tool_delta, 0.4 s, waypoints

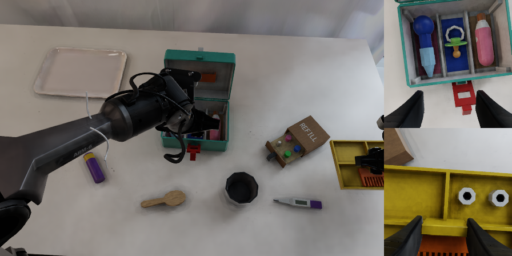R 425 590 252, 2 94 35, 100 -2 -1, 44. L -16 552 324, 9 94 32, 98 -3 -20, 50. Camera 693, 0 87 50, 100 -1 0

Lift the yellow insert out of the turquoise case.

R474533534500498499456 L513521510505501495499
